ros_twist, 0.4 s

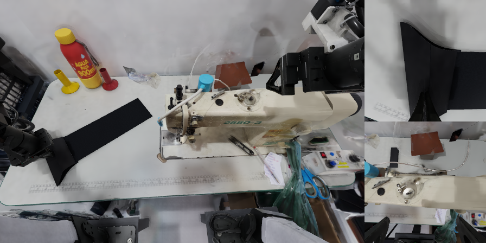R 270 -252 322, 49 1 -87, 2 -100 1, 92. L 252 403 36, 9 5 -100, 59 -80 1, 0. Camera 62 -6 552, 49 -6 -87, -6 -100 3

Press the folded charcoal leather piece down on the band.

right_twist: {linear: {x: 0.000, y: 0.000, z: 0.000}, angular: {x: 0.00, y: 0.00, z: 0.00}}
right_gripper: {position: 0.092}
left_twist: {linear: {x: 0.004, y: -0.006, z: -0.027}, angular: {x: 0.00, y: 0.00, z: 0.00}}
left_gripper: {position: 0.000}
